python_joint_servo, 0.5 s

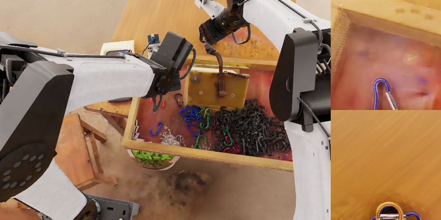R joints 17 148 128 -42 -14 -24, 566 -13 19, 35 36 -86, 70 -71 -1, 59. L joints -25 106 55 -14 -22 -37, 383 117 17, 52 16 -84, 28 -96 -1, 46. Camera 62 7 558, 38 14 -91, 16 -98 -8
right.servo_j([0.303, 2.588, 2.229, -0.735, -0.242, -0.418])
right.gripper.move(0.059)
left.servo_j([-0.445, 1.850, 0.967, -0.246, -0.378, -0.651])
left.gripper.move(0.046)

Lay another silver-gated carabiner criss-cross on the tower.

right.servo_j([0.283, 2.474, 2.161, -0.712, -0.277, -0.428])
left.servo_j([-0.441, 1.766, 1.056, -0.380, -0.369, -0.624])
left.gripper.move(0.045)
